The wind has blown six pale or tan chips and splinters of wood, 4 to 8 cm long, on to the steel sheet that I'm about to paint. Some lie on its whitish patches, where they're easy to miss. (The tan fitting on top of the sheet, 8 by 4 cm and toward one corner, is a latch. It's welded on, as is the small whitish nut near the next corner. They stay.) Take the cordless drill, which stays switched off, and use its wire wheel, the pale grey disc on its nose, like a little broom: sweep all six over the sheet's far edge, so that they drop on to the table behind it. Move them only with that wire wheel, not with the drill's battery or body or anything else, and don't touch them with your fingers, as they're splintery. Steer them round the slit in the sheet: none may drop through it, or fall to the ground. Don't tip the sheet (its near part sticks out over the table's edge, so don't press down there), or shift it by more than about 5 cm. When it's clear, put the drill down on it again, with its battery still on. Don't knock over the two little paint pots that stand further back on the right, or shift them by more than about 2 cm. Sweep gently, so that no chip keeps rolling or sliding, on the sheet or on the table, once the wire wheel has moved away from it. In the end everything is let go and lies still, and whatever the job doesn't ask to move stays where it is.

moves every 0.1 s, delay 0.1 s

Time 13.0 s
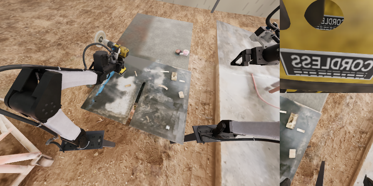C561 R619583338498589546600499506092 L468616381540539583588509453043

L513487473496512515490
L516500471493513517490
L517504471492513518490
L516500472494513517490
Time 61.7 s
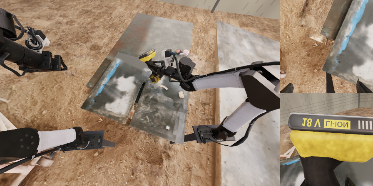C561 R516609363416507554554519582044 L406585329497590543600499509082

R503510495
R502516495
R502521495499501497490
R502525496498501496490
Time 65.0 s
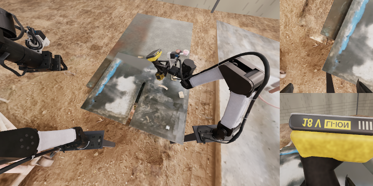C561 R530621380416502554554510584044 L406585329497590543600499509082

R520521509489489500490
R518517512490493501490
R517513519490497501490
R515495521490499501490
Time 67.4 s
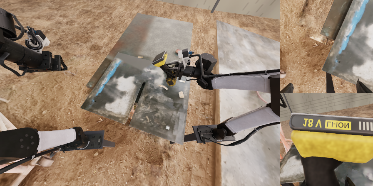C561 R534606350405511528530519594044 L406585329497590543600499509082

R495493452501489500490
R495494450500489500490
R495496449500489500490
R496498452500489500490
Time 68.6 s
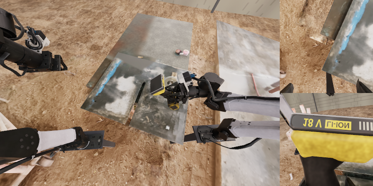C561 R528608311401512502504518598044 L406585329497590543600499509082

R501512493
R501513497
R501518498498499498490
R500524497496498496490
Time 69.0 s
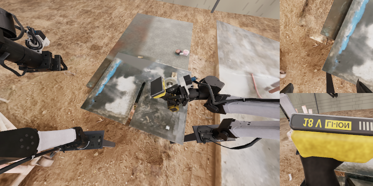C561 R528607309400508502503514599044 L406585329497590543600499509082

R500526497495498496490
R500524497495498496490
R501521497495498496490
R501517497496498497490
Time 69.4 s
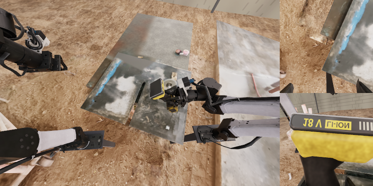C561 R528611309400510502504516599044 L406585329497590543600499509082

R501515497496498497490
R501514497496498497490
R501514497496498497490
R501514497496498497490
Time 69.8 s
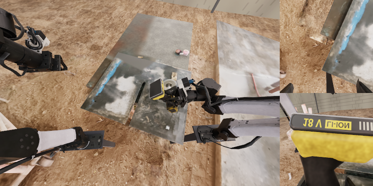C561 R528612310400509502503515599044 L406585329497590543600499509082

R501514496496498496490
R501512496496498497490
R501507497497498498490
R500503497
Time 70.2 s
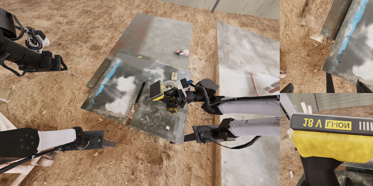C561 R528615309401512501504518598044 L406585329497590543600499509082

R500500498
hold
hold
hold
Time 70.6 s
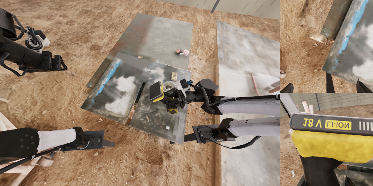C561 R528615308401512500502518598044 L406585329497590543600499509082

hold
hold
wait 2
R501510498502498502490
R501520496503496503490
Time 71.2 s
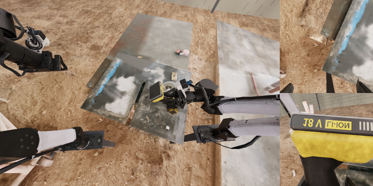C561 R528615308401511499501517598044 L406585329497590543600499509082

R502531499500496500490
R504539503496497495490
R505529513496499494490
R505521521495501494490
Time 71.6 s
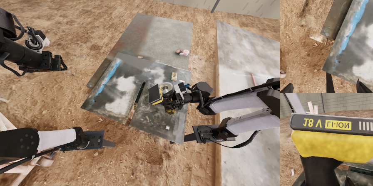C561 R527621308401508494495511599044 L406585329497590543600499509082

R504518526493502493490
R504518529492503493490
R505519530491502493490
R505521529491501493490
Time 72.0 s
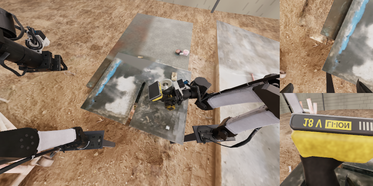C561 R528622316401511494495510599044 L406585329497590543600499509082

R506523533490500492490
R507524536489499491490
R508523540488499491490
R508523541488499491490
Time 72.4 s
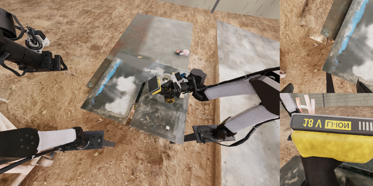C561 R529623329402516492494510599044 L406585329497590543600499509082

R507522527489500493490
R507522526489500494490
R506520528488499494490
R505518524487499495490
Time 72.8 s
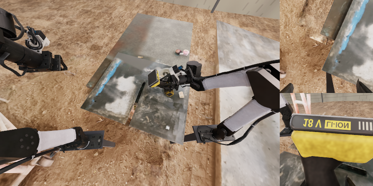C561 R529624341402520492494510599044 L406585329497590543600499509082

R507520527488500495490
R508521529488499495490
R507519522488498496490
R508520525488499496490
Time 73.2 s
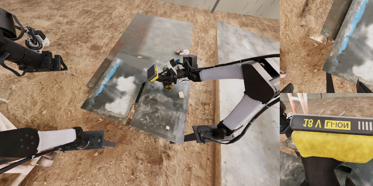C561 R529626353403525494496509599044 L406585329497590543600499509082

R508519526487498496490
R506518520487498498490
R508518523488498498490
R508516525487498498490
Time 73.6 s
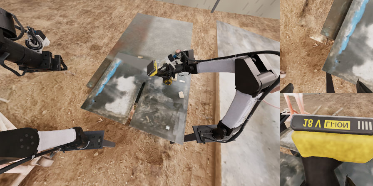C561 R530627363404529494497509600044 L406585329497590543600499509082

R506514519487498499490
R507515519489498500490
R506513520489498499490
R505509521488498500490
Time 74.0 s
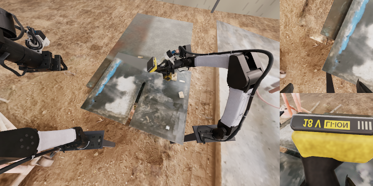C561 R530628373406533494497508600044 L406585329497590543600499509082

R506505519489498501490
R506483513488498502490
R503456509491497505490
R499438506492496508490
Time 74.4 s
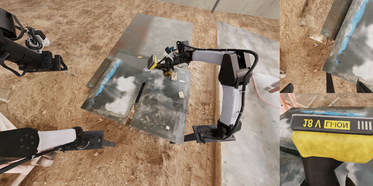C561 R533630381408540495502517599044 L406585329497590543600499509082

R496424507497494510490
R500422495500495513490
R505425483504496515490
R512440463501498515490
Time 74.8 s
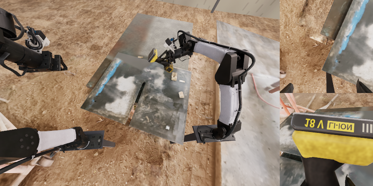C561 R533621386409540496503518598044 L406585329497590543600499509082

R517444446498499514490
R512442452498498514490
R508442460499496513490
R509446458501496513490
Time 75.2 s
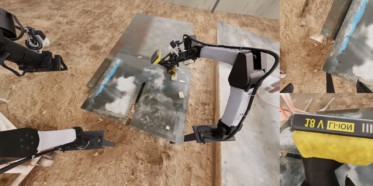C561 R537619378407538501509519598044 L406585329497590543600499509082

R514453447500497513490
R514456448498497512490
R515458447498498512490
R516460447500498513490
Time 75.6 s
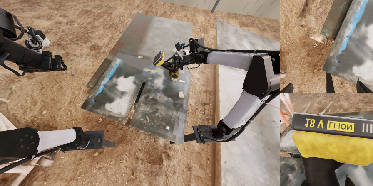C561 R541616367406534506513517598044 L406585329497590543600499509082

R515463449499498511490
R515467448497498510490
R515470448499498510490
R515474451499498509490
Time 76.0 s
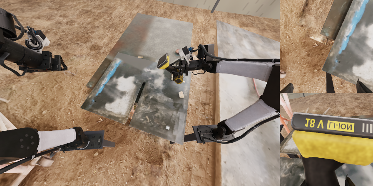C561 R546612355405529512517517597044 L406585329497590543600499509082

R516477451499498509490
R517479450500499509490
R516482453499499508490
R514489455498498507490
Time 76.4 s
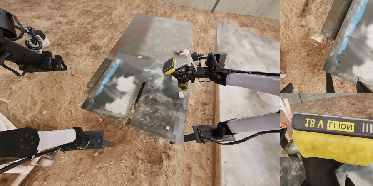C561 R551610343404524517522517596044 L406585329497590543600499509082

R513495461499498506490
R512500464499498505490
R510501470499498505490
R506502479499497504490
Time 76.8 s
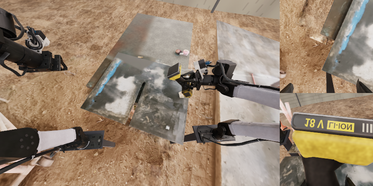C561 R555611334404521520524518595044 L406585329497590543600499509082

R503503486500496503490
R502505490500496503490
R502506491500496503490
R502508491498496502490
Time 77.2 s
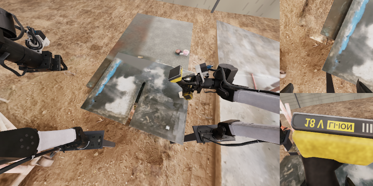C561 R556612333404519522525515596044 L406585329497590543600499509082

R501511491496496502490
R501513491496496502490
R501512491496496502490
R501509492496496501490
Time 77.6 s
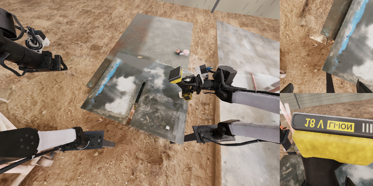C561 R556615332404518522525516596044 L406585329497590543600499509082

R501506492497495501490
R500503492498495501490
R500503492498495501490
R500502492498496501490
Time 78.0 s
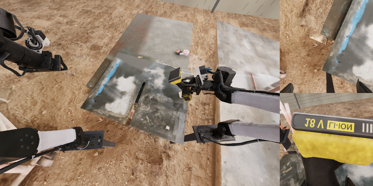C561 R556616332404519522525517595044 L406585329497590543600499509082

R500502492498496502490
R500502493499496502490
R500502495498497501490
R500502496
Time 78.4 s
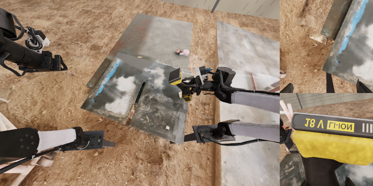C561 R556616331403518518522518596044 L406585329497590543600499509082

hold
hold
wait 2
R499515501501499496490
R497529501502497493490
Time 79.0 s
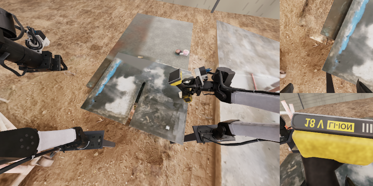C561 R556617330403518517521519596044 L406585329497590543600499509082

R497535506501497491490
R498531511502497491490
R500524518498499492490
R502519523495500492490
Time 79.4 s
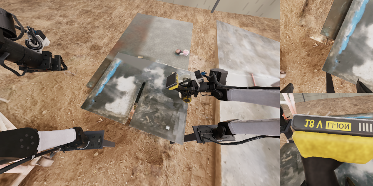C561 R556625332404525513516510598043 L406585329497590543600499509082

R508517525492500492490
R512518527491500491490
R517521518489495490490
R520525507487490489490
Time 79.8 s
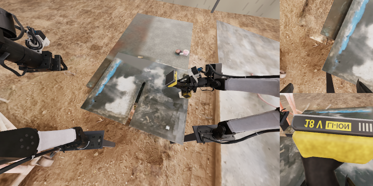C561 R558627340407534509514512598044 L406585329497590543600499509082

R522518505490485492490
R523513507492483495490
R518515520496488497490
R513518531500493498490
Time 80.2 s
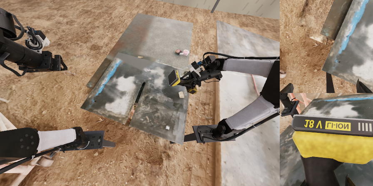C561 R565627345410542491499518598044 L406585329497590543600499509082

R508516535499497497490
R504507523495500499490
R497503521493501499490
R493499522491502499490
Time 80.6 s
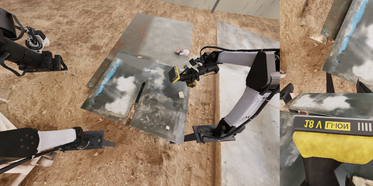C561 R568633357414550492496509600044 L406585329497590543600499509082

R492494524490502501490
R493489520489502503490
R493471514490502505490
R492454513494501506490
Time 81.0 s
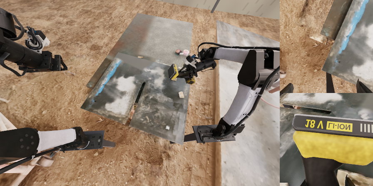C561 R570635365417555490498515599044 L406585329497590543600499509082

R491437514497501508490
R490427516500501509490
R485435499500502509490
R482446482499502509490
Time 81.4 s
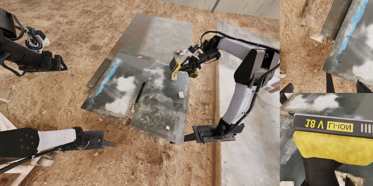C561 R569620371417555491498514599044 L406585329497590543600499509082

R480461462495503507490
R478462448495503507490
R476461447496502507490
R475462445496502508490
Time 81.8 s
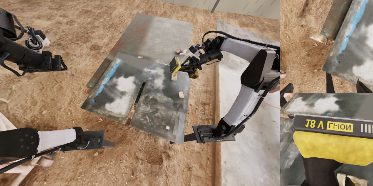C561 R567619362417556493502515599044 L406585329497590543600499509082

R477468446496503508490
R479472446494503507490
R479475445492503507490
R479477445493502507490
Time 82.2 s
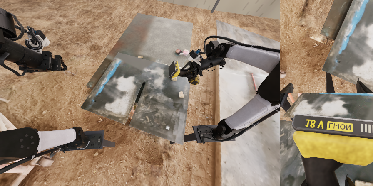C561 R562617349417556497505513599044 L406585329497590543600499509082

R480479447494502506490
R481480445493502506490
R481482446493502506490
R483484447493502505490
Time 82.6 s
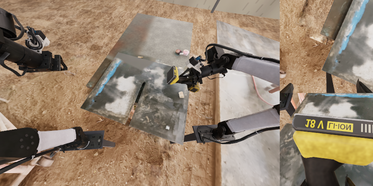C561 R557615335416555500508512599044 L406585329497590543600499509082

R483486447492502504490
R483488448493502504490
R484490449493503503490
R485492449492503502490
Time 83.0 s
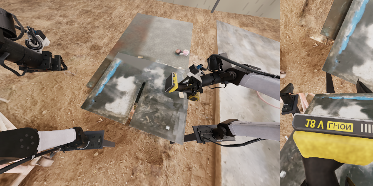C561 R552614320415553501509512599044 L406585329497590543600499509082

R486494451492504502490
R487496453493504501490
R492496470494505500490
R492501473494506499490
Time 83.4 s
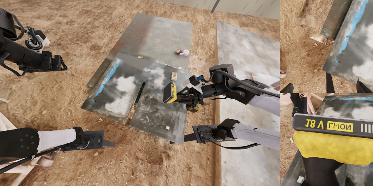C561 R548613304415552498508516598044 L406585329497590543600499509082

R491505476497506499490
R492507474497506499490
R494505478497506499490
R496507491498507499490
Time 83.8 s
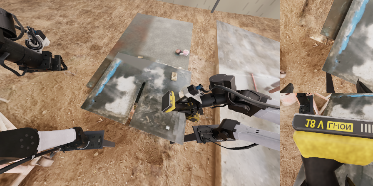C561 R545617294415553497509519598044 L406585329497590543600499509082

R497507502500508500490
R499508507501507500490
R499507506502506500490
R498504504502504500490
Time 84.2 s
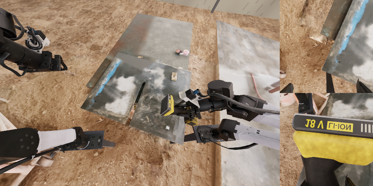C561 R545621294416554499513521597044 L406585329497590543600499509082

R498502504503503501490
R497501504503503501490
R497502503502503501490
R498500503502503501490
